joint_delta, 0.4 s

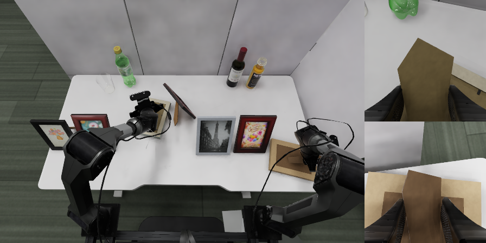R joints -22 104 -48 -49 46 113, 232 -526 55, -10 -52 -85, -99 13 4, 34. L joints -33 115 -66 77 36 -114, 454 179 81, 68 24 -69, 35 -94 1, 43. Camera 3 -5 848, 44 2 -90, 3 -100 -1

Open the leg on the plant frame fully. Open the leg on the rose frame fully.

R453448514510503275466 L541404554347439638457
